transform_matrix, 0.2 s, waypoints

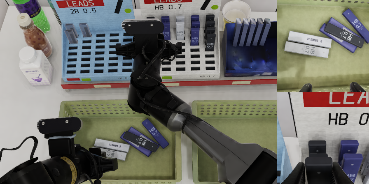R 507 93 168, 91 5 -40, 6 -100 0, 19. L 192 177 182, 45 -16 -88, 5 -98 20, 30. Camera -3 -3 879, 44 14 -89, 10 -99 -10
right matrix: 0.402 0.055 0.914 0.507 0.022 -0.998 0.050 0.093 0.915 0.000 -0.403 0.168; gripper: 0.019
left matrix: 0.891 0.054 0.451 0.192 0.140 -0.977 -0.159 0.177 0.432 0.204 -0.878 0.182; gripper: 0.030

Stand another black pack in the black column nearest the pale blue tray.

right matrix: 0.404 0.063 0.913 0.517 0.027 -0.998 0.057 0.096 0.914 0.002 -0.405 0.166; gripper: 0.008
left matrix: 0.891 0.055 0.451 0.192 0.140 -0.977 -0.159 0.177 0.432 0.205 -0.878 0.182; gripper: 0.031
